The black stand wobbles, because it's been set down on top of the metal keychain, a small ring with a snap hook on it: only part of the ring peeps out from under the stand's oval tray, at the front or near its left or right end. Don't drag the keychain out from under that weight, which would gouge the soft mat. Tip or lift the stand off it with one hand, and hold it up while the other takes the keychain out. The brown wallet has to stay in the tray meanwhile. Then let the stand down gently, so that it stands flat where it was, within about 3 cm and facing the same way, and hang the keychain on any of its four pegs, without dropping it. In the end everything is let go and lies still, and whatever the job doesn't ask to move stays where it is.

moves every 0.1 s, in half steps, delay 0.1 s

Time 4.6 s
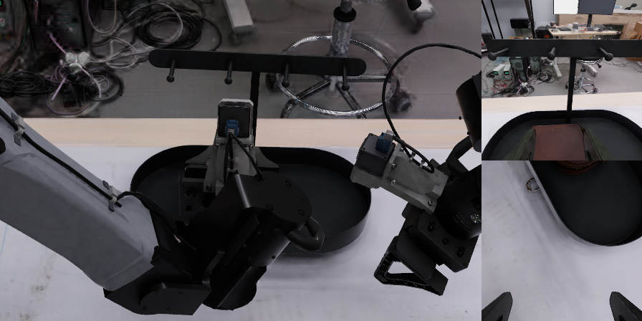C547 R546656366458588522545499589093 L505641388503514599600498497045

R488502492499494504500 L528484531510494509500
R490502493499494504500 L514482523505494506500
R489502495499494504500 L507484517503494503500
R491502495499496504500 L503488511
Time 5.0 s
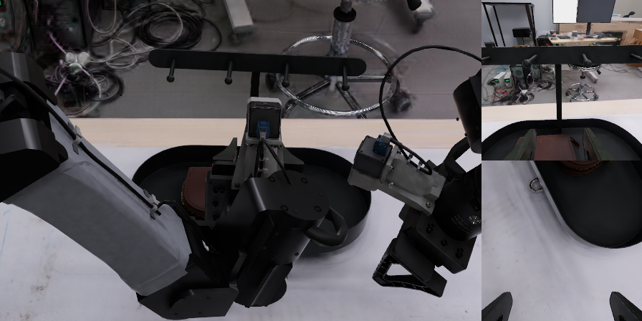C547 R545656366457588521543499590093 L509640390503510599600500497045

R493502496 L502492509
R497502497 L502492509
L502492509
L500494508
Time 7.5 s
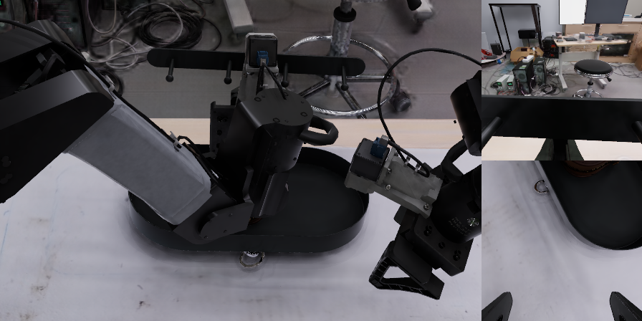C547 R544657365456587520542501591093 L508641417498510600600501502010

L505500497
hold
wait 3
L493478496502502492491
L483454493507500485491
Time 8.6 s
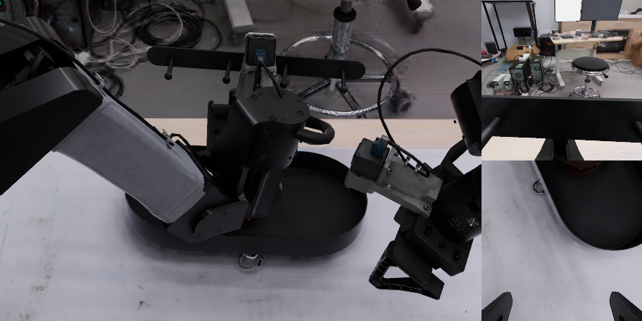C547 R544657365456587520542501591093 L508641416501513599600503499010

L489414501512496481491
L492414500512496481491
R474500503499514498492 L490414499512494481491
R450498508499528496492 L490414499512494481491
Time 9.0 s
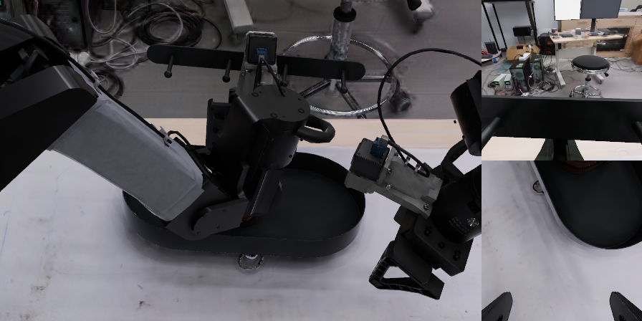C547 R543657365456587521542499591089 L508641416501513599600503499010

R436500510494544492488 L466416517513494483491
R444502512490558491492 L442422535513494485491
R470502516492552491500 L443442535510496488491
R467494528496554493492 L437466542506496495491
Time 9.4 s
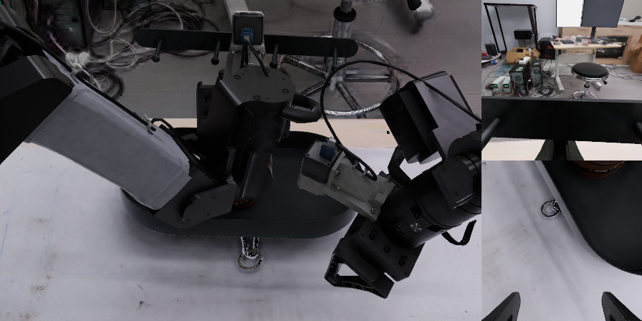C547 R532658364463590523554500584078 L501633420499509600600498501010

R454484536500556492492 L442478541504500499491
R458482535504546495500 L462476530505504497491
R457482537504550495491 L456468535507504496491
R451482537504552493492 L451460539508504494491
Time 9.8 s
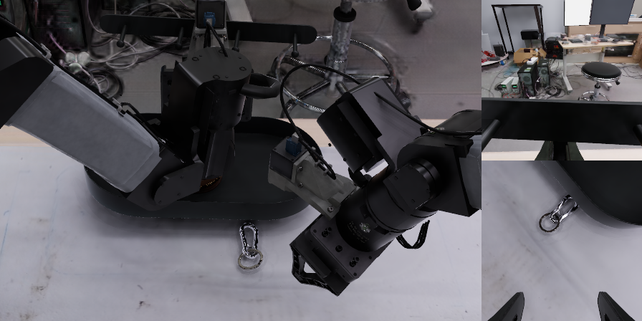C547 R524659365472592528568499573066 L492636425497510599600502503010

R456480535504542495500 L461458532509504492491
R457482533504546495492 L452460536510504495491
R450484533504550493492 L449462539510504495491
R453484530506542495500 L464466531507506496491
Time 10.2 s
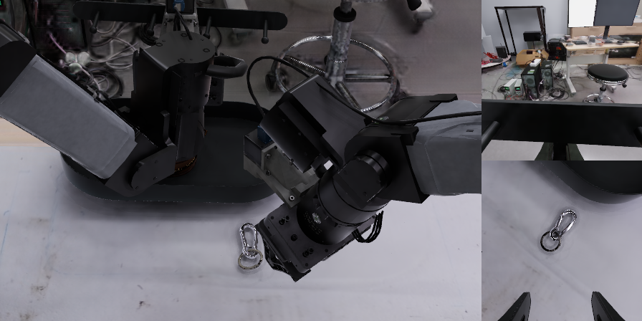C547 R514659368482594530581496559055 L482635433497509599600503503010

R460486530507542496491 L459464533507504496491
R466486529506540495491 L463462533510506495491
R460488528506538495500 L463460533510506495491
R472500525504534493500 L477460522510506495491
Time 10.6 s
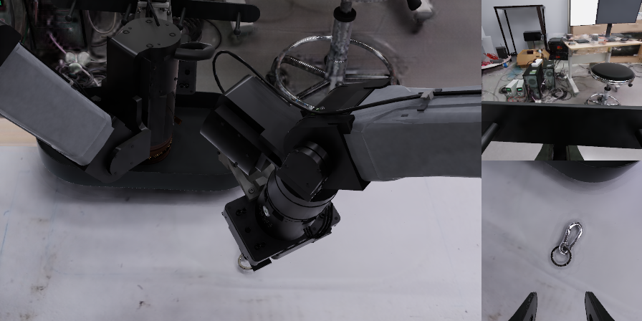C547 R508659369491595531589493546046 L474636438496510599600504503010

R480510523504530493500 L493462508510506495491
R489508522506522495500 L506460502511506493491
R497506518506516495500 L509460498509506492491
R499502516506510495500 L506460500509504492491
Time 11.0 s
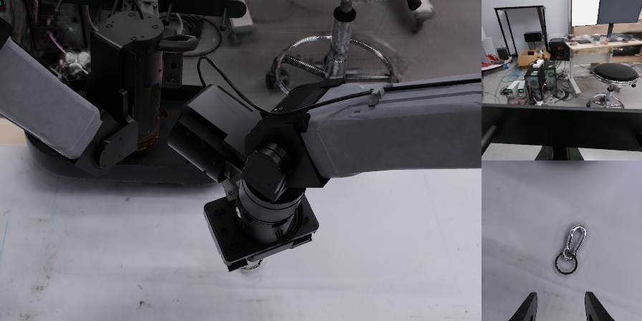C547 R508662370496595531592491538046 L474636439498510600600505502010

R501506517504506495500 L504460499509502492491
R502508515504504495500 L504462499509502492491
R504510514504504495500 L502472501506500493491
R506512514504504495500 L502484501504500495491
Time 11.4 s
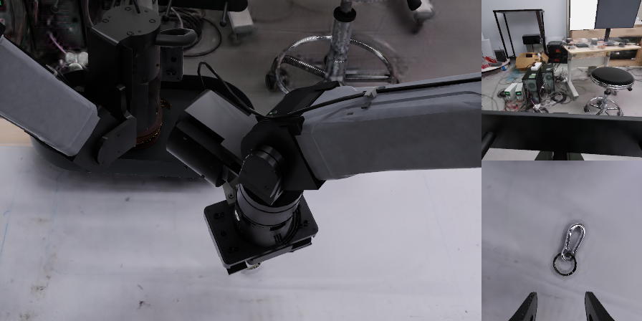C547 R508664370497595530592491538046 L474632439498507600600503501010

R507512512502504494500 L501494502
R509510511502504494500 L501496502
R507508511504504495500 L501496502
R507506511504504495500 L501496502
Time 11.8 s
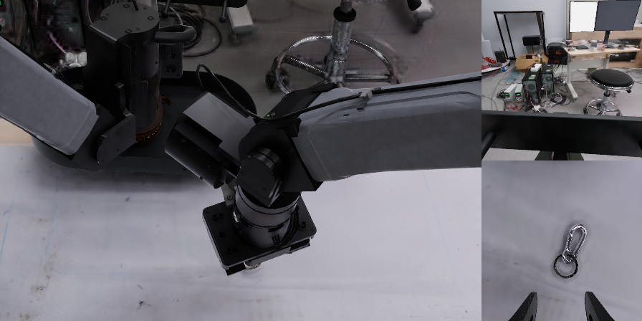C547 R508664370498595530592491538046 L474631439498506600600502502010

R507506511504504495500 L501496502
R509506511504504495500 L503496503
R507504511504504495500 L501496502
R504502507 L501496502
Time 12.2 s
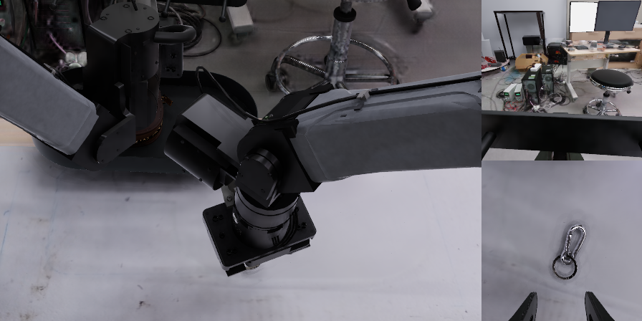C547 R508665370499595531592489538046 L474631439498506600600502502010

R502500507 L501496502
R501498504 L501496502
R499496504 L501498502
R497496503 L501496502
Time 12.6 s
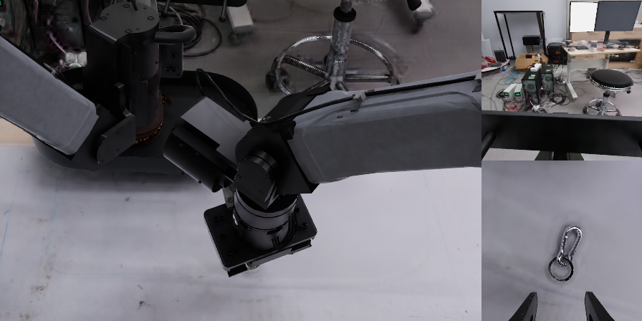C547 R509666371501595531592487536046 L474631439498506600600501502010

R498496501 L501496502
R498496501
R498496501
R498498501
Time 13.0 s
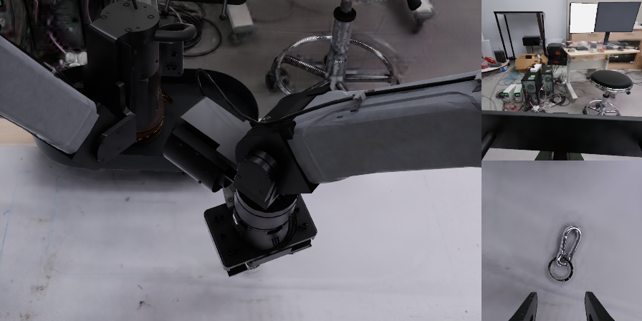C547 R509666371501595532592487536046 L474631439498506600600501502010

R498498501
R498496501
R498496501
R498498501
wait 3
R498516506499496502500
R500528508499494502500
R505536506498492499500
R512544495493490494500
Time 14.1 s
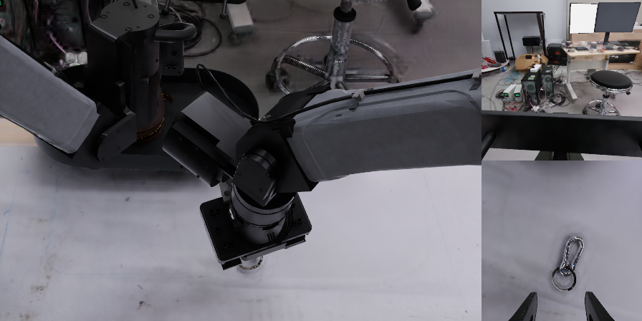C547 R506666374497594535593490536046 L474631439498506600600501502010

R514548489492492493500
R514546489492492493500
R515538486492494493500
R514536488493494496500
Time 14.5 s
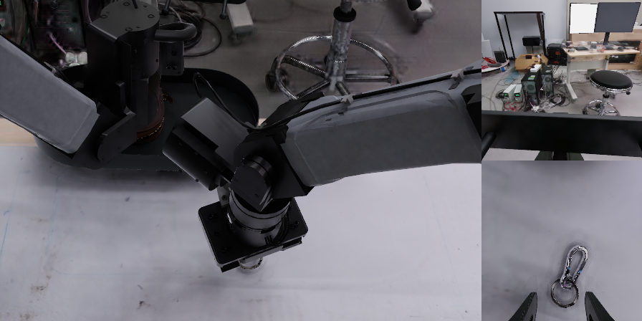C547 R506670375498594534592489538046 L474631439498506600600501502010

R512536487493494496500
R512540487493496496500
R513538485492496493500
R515532484491496495500
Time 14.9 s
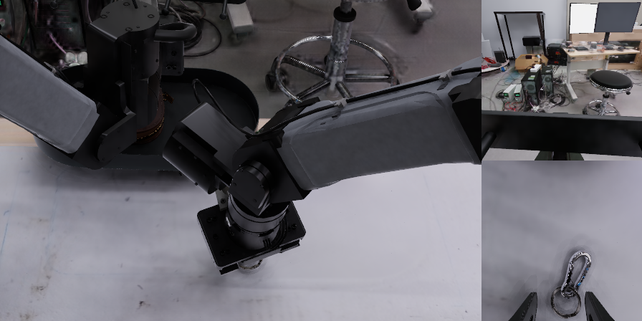C547 R506672376498594534592489538046 L474631439498506600600501502010

R515526486493496496500
R513522485495496496500
R513522483493496496500
R514522481493496496500
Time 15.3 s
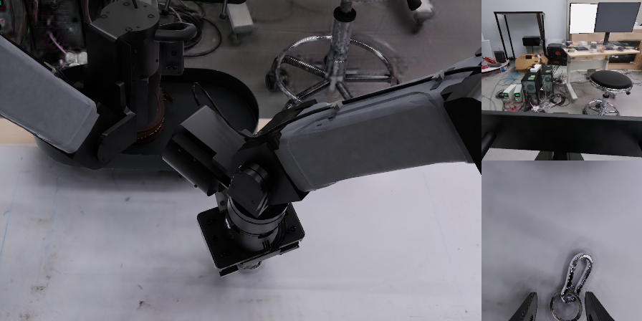C547 R506673376498594534592489538046 L474631439498506600600501502010

R514522481493496496500
R510518486495496496500
R510516486495496496500
R510516486495498496500
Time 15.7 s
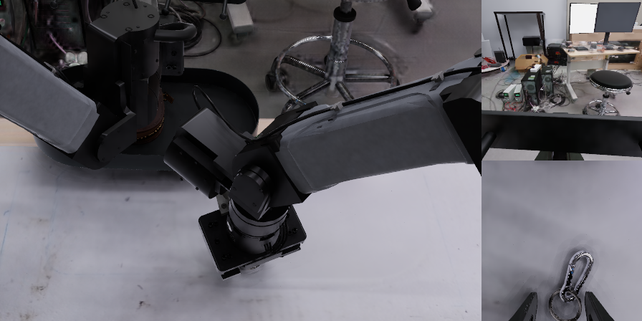C547 R507673376498594533591488539046 L474631439498506600600501502010

R511510484494498498500
R512502483494498498500
R514496481494498498500
R514488481494498498500
R512492483
R508496486
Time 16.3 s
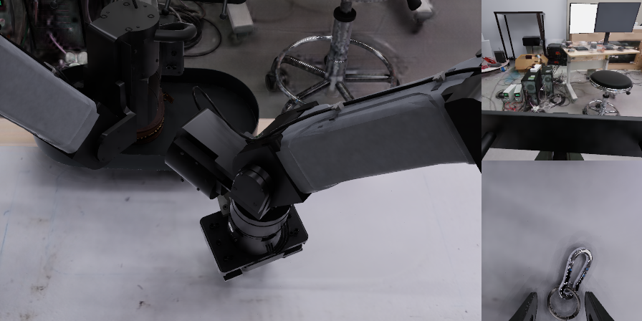C547 R508673375499595532591487539046 L474631439498506600600501502010

R505502489
R505508489
R505512489
R505512489
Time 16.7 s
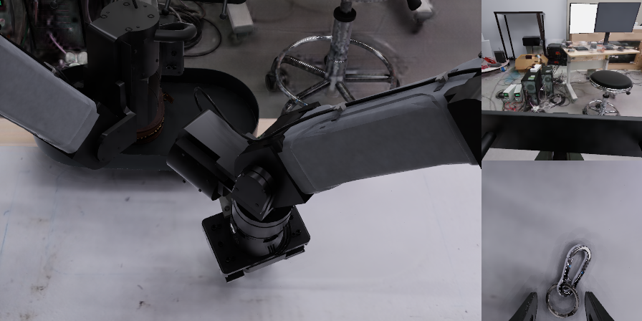C547 R508673375498595533591488539046 L474631439498506600600501502010

R508512488
R508512488
R508512488
R508512488
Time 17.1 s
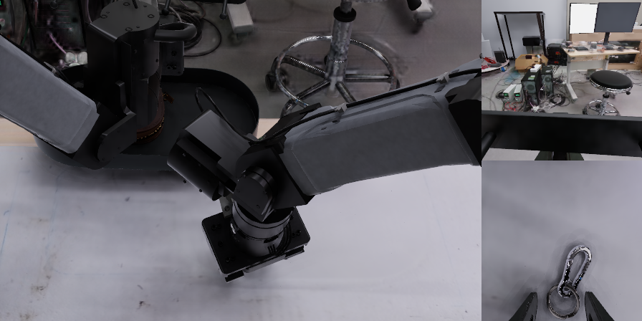C547 R508673375498594533591488539046 L474631439498506600600501502010

R508512488
R508512488
R508512488
R508512488497498497495
R508512488496498499495
R510512488497498497492
R512510489497498495492
R514510489497498495492
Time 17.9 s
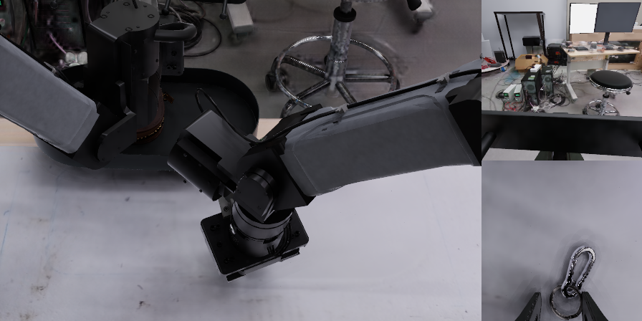C547 R507674374496595532591490539034 L474631439498506600600501502010

R513510491497500495492
R513510491498500493492
R513508491498500493492
R513508491498500493495
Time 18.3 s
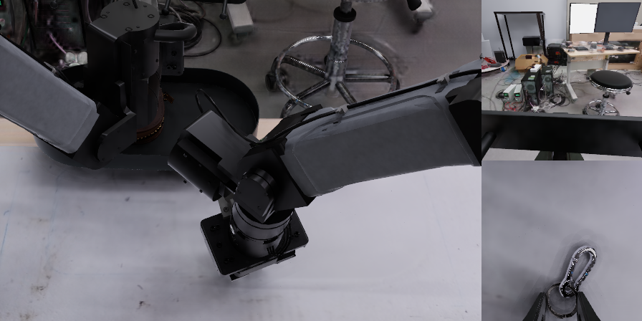C547 R507674374496595532591491540030 L474631439498506600600501502010

R512508493499500496495
R513488491502498494506
R514468489503494490500
R513450485510488486500
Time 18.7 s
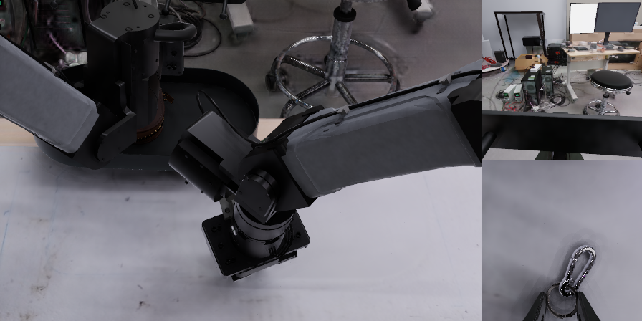C547 R509674373500595531591487540030 L474631439498506600600501502010

R503432490520480489500
R490414493530470492500
R492404493536466490500
R494404492539464487500
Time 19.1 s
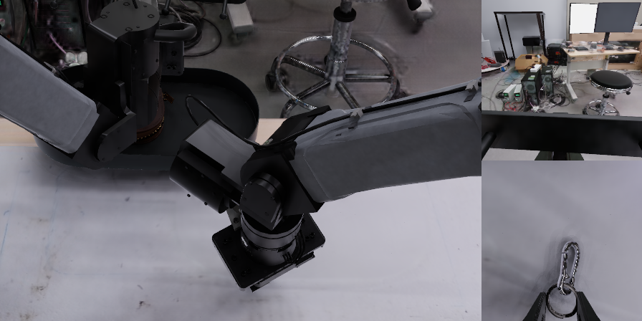C547 R512667368505593537583476550030 L474631439498506600600501502010

R499406489539464482500
R496426499530474490500
R493446510521486498500
R492462514516494503500
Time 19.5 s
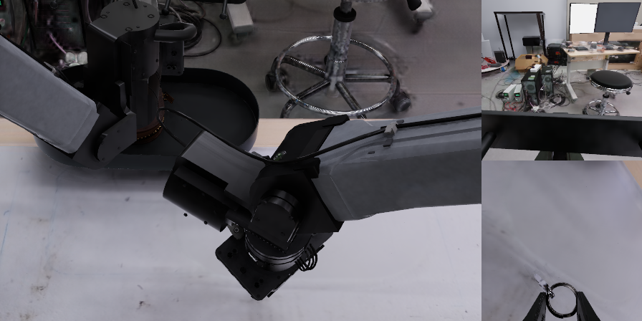C547 R513659366506587549571462559030 L474631439498506600600501502010

R489468509511498505500
R487468509510498507500
R485468508510498509500
R486472506508498509500
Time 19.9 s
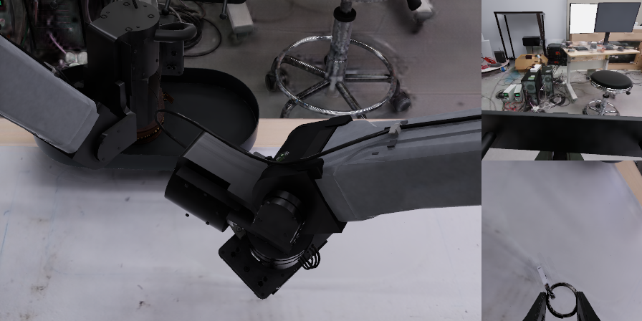C547 R514658366507586551570460559030 L474631439498506600600501502010

R486478506506500508500
R488486505
R491490503
R491492503
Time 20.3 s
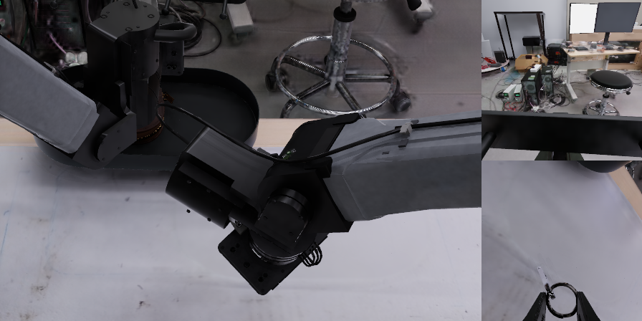C547 R513657367505585552571460558030 L474631439498506600600501502010

R491492503
R493492504
R495494503
hold
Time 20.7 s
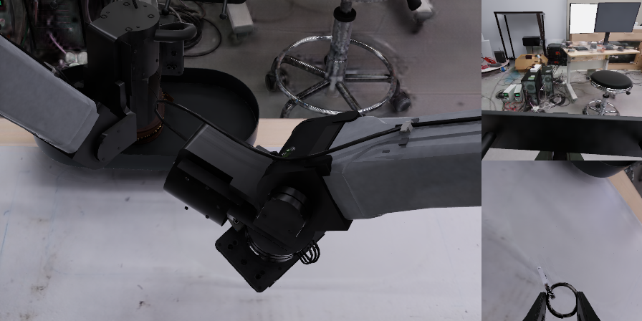C547 R512656367504585553571460558030 L474631439498506600600501502010

hold
hold
R511488505509490492500
R522476511515478484500
R535468515523466473500
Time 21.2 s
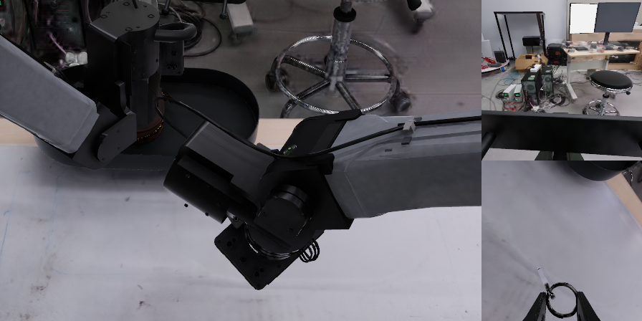C547 R512652368501583556570459558030 L474631439498506600600501502010

R548474513526462464500
R557484511525460458500
R557488511524460455500
R559490513525460453500 L524502484
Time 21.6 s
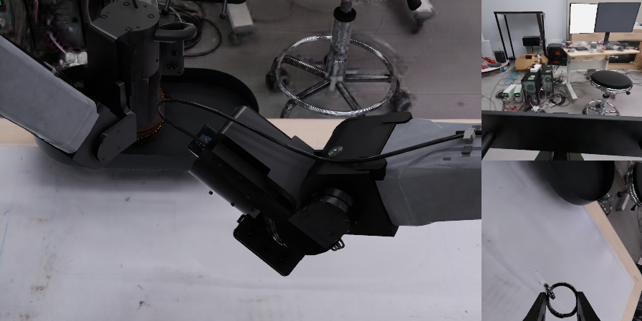C547 R516645371497572569555444562030 L474631439498506600600501502010

R557492513525460451500 L545502468
R561500514524460449500 L561502456
R562504515524460449500 L570504448
R562510515522462446500 L565504451
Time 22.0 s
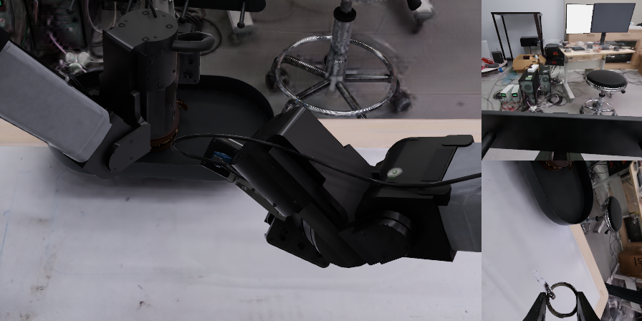C547 R522638374490558581533425558030 L485630432502505600600500498010

R559514512522460446500 L556508454499492502491
R555518510521460446500 L551512457499490504491
R553520510519460443500 L551520457497490503491
R546524508519458445500 L549528456496492505491
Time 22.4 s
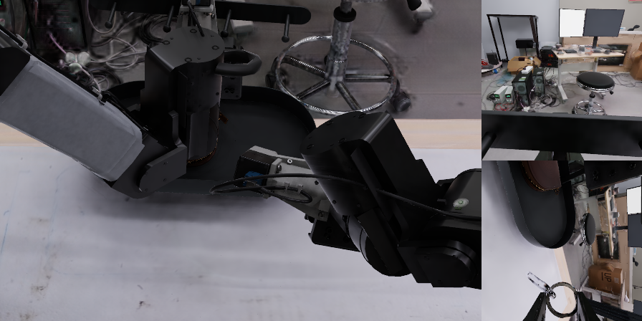C547 R529634377486547587514414548030 L494628425502503600600500498010

R540526506516456446500 L548534458496492505491
R536528505516454446500 L543542461496492505491
R528528504516452448500 L538546465497492503491
R513536498507460456500 L520540477497492503491
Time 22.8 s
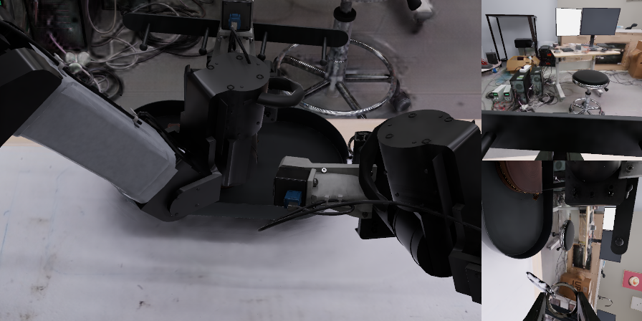C547 R537631380481535592493406534030 L504631418502504600600500498010

R507540496506460460500 L517540480497492503491
R507538496507460464500 L513536483499492504491
R509536497505464468500 L513534483499492504491
R504534495505462468500 L511538484498494506491
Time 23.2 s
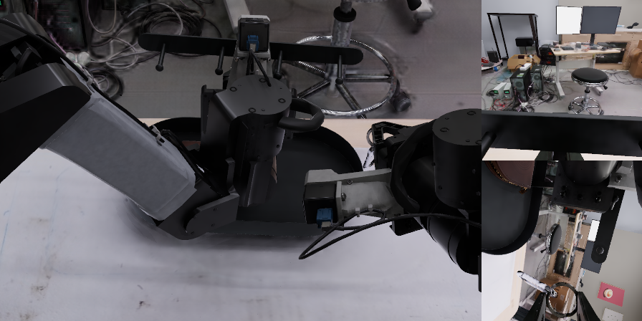C547 R541629382473530591474406523030 L507635416501504600600499499010

R502536494505464470500 L506536487496496505491
R502536494504466472500 L502534492496496505491
R498536493503468476500 L500532494498496506491
R492540491498474480500 L500536494498496506491
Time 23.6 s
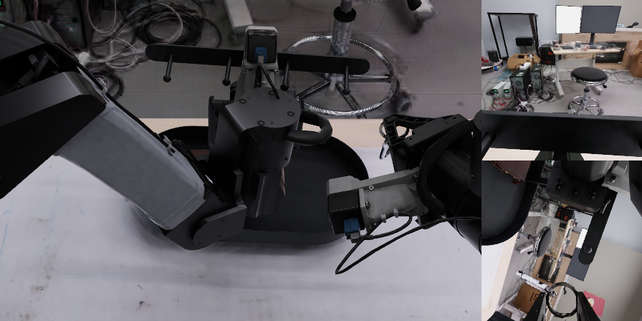C547 R544628383466527590463408514030 L508636415500503600600499500010

R489542488494480486500 L500542494496496505491
R489544488492484491500 L500542492496496507491
R495544490492488493500 L500534494496496505491
R497544491492492493500 L500530494498498506491
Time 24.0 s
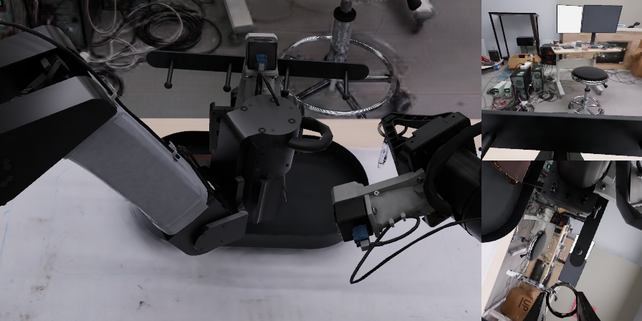C547 R543628383462527589461409511030 L508638415499504600600499501010

R497542491490492493500 L500530494496498505491
R498532493491494495500 L500532494496498507491
R499522498495496496500 L500532494496498507491
R499516498 L500532492496498507491
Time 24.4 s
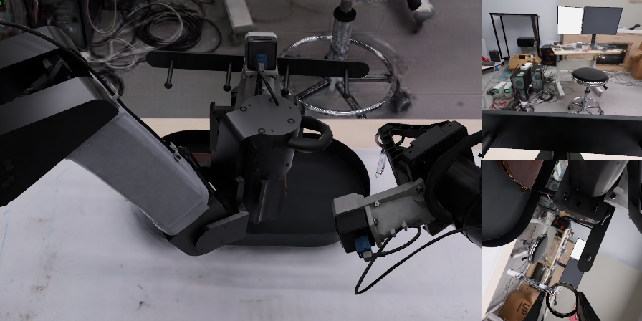C547 R543632382460530587459410512030 L508638415499503600600499501010

R501510498 L498532491496498507491
L498532493496500505491
L498530493496500505491
L497528495496500507491
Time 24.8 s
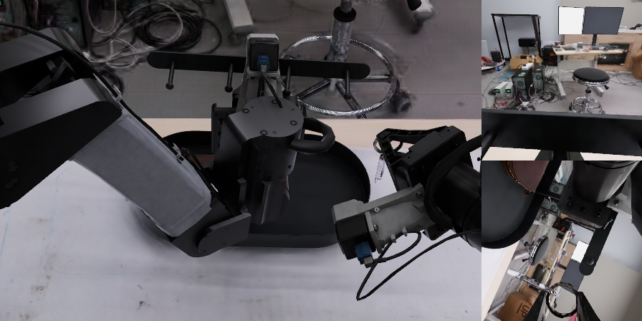C547 R543633381460530586458410512030 L508638415498502600600499502010

L497528495494500505491
L497524495496500505491
L497520495496500505491
L497516497496502505491
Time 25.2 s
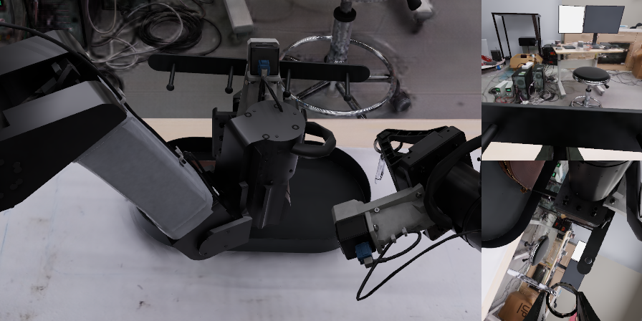C547 R543633382460530586458410512030 L508640415498503600600499502010

L497512497496502505491
L497508497
L496506499
L496506499
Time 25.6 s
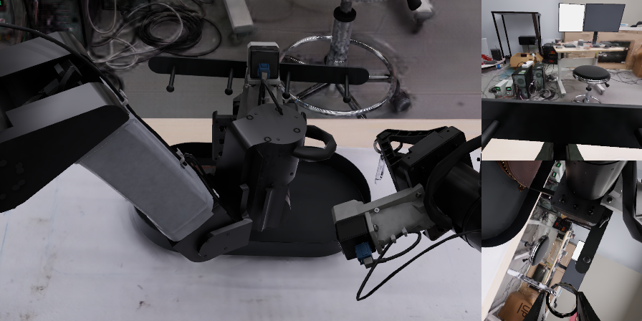C547 R543633382460531586458410512030 L508641414498504600600499502010

L496504499
L496502499
hold
hold
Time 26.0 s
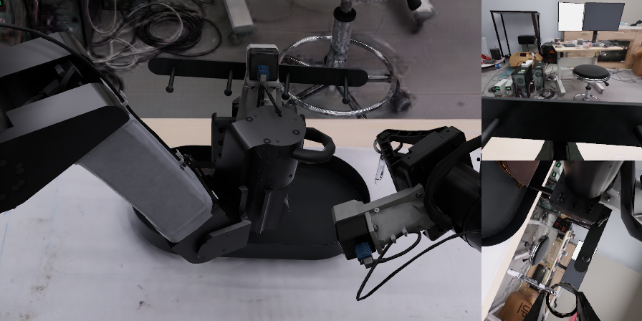C547 R543633382460531586458410512030 L508641414498505600600500502015

L498502499
L498504499
L498504499501500504535
L498504499501500504535
L498500501501500502523
L498498506
L498498506
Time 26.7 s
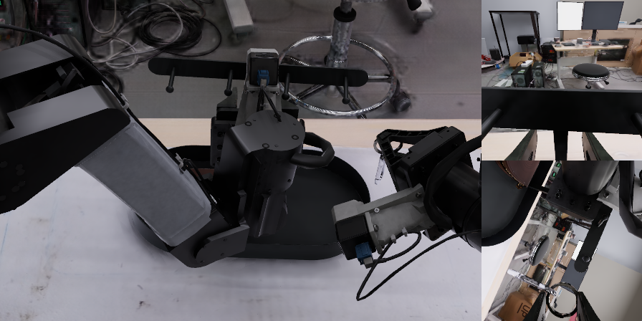C547 R543633382460531586458410512030 L508642413499504600600500501044

L498498506
R483508507496502499500 L484496483
R469518514492502498500 L471494458
R459524517490504497500 L449490447500502500500
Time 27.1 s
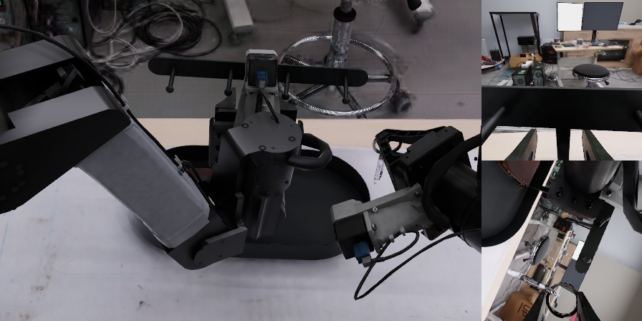C547 R541636382460534585456411515030 L506645411499506600600504501044

R458510521494506500500 L436466449502504494500
R470490518499506502500 L447452469505502491500
R477468522505506504500 L444456479505504489508
R478454525510504507500 L434468482502508492508
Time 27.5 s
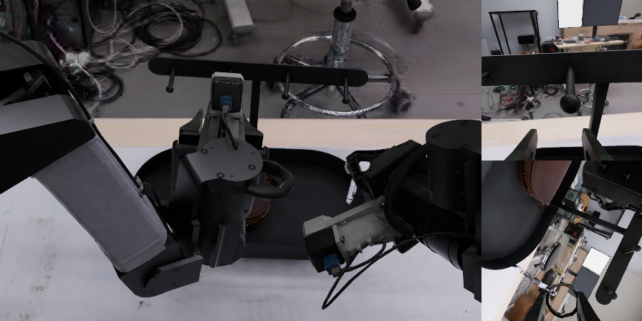C547 R537643383463541583453414522030 L497643404501505600600503499048

R476452524510502507500 L430472483502510494500
R479450521510500507500 L429468487502510492505
R479446521510500507500 L431470487504510493505
R479444521512498508500 L435474487504510495500
